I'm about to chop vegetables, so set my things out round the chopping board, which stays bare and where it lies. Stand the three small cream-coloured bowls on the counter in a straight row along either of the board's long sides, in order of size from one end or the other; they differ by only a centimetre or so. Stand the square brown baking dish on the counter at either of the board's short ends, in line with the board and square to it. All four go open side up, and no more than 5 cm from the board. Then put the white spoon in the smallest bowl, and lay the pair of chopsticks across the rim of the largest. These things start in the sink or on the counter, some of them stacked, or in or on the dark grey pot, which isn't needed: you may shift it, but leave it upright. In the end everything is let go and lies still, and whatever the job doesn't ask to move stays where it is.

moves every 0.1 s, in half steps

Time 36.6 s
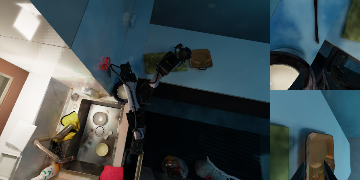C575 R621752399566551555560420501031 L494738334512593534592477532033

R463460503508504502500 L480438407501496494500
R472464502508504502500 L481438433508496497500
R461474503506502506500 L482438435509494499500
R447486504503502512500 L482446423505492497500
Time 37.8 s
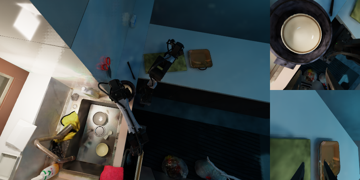C575 R598745403557558558570429503031 L485727301518594529584470545041

R421504501502498521500 L462468422508480502500
R420502499502498521500 L463466424509478503505
R415506495500498522500 L464466425508478504505
R418506493500498522500 L467470430508480504500
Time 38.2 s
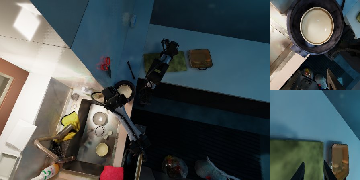C575 R585746404548565559576436509031 L478724291515594531578469555046

R417504491500498522500 L467472433507478507500
R414506488499498523500 L467474430507478507500
R419506487499498520500 L471476433507478507500
R418506486497496521500 L471476433508478509500
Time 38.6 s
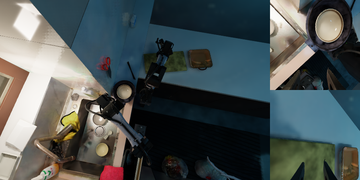C575 R572746403538570560581444514031 L472722282510594533571469563046

R414508481496496522500 L474476433507476510500
R417508481496496522500 L478478435507478510500
R417506477497496524500 L480480434505478511506
R413508475495494525500 L480480431505476511506
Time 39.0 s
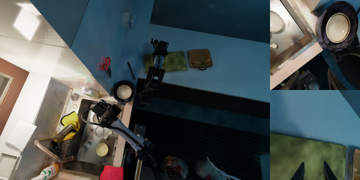C575 R561747400530575558585451520031 L468721274505593535565470570049

R415508475497494524500 L481482436503478512500
R413506472495494525500 L482482435503476512500
R412508466492492524500 L483484432502476513500
R414506466492492524500 L486484432502476513500
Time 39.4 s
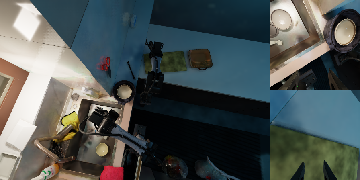C575 R548747396520580557587460527031 L463719265498593537556470577051

R415504463492492524496 L487484434500476514500
R414506459491492526500 L488484433500476514500
R417504460490492524500 L491486433498476516500
R418502454488492525500 L493486432498476516506
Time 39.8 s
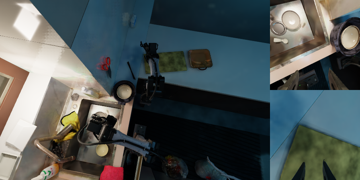C575 R536747391508584554588469535028 L459718257490592537547471584051

R418500450486492526500 L492486431496476515506
R423496453490492524500 L494488434496476515500
R424490452488492525500 L496490433494476516500
R424490445485492525500 L497488432494474516500
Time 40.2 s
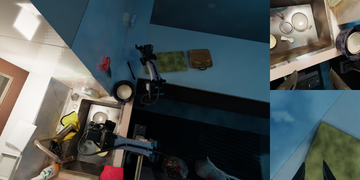C575 R523747382495589545587482545028 L456717247481592535536473589057

R426484448488492525500 L497488432494474516500
R428476450490492524500 L500488432491474516500
R429472445488490525500 L502488431491474516500
R434470448487492523500 L502488436491476516500
